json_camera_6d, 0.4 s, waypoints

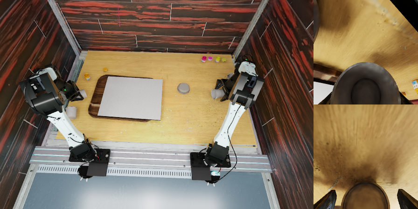R 396 -65 1045, -36 53 77, 19 85 -50, 89. L -461 -57 991, 29 31 91, -56 -72 42, 60. Camera 886, 1 -50 -86
{"right": {"position": [0.396, -0.065, 1.045], "rotation": [0.914, 0.028, 0.405, 0.194, 0.847, -0.496], "gripper": 0.089}, "left": {"position": [-0.461, -0.057, 0.991], "rotation": [-0.778, 0.627, 0.034, -0.558, -0.715, 0.421], "gripper": 0.060}}

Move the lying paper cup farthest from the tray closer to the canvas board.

{"right": {"position": [0.396, -0.065, 1.045], "rotation": [0.914, 0.028, 0.404, 0.193, 0.846, -0.496], "gripper": 0.089}, "left": {"position": [-0.460, -0.056, 0.990], "rotation": [-0.777, 0.629, 0.033, -0.558, -0.712, 0.426], "gripper": 0.057}}
